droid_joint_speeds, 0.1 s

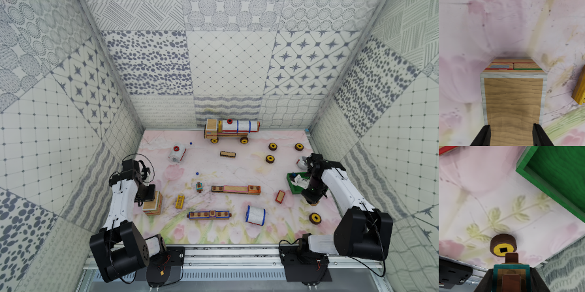R joints -8 79 59 -72 12 -46, 207 -368 110, -8 -20 -98, 63 -77 11, 31. L joints 20 71 53 -62 1 15, 218 380 109, 15 2 -99, 7 -100 -1, 40. Camera -112 59 894, 63 -1 -78, -1 -100 0

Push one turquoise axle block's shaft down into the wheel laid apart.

[0.03, 0.13, -0.19, 0.11, 0.29, -0.08, 1.00, 0.00, 0.00, 0.00, 0.00, 0.00, 0.00, 0.54]
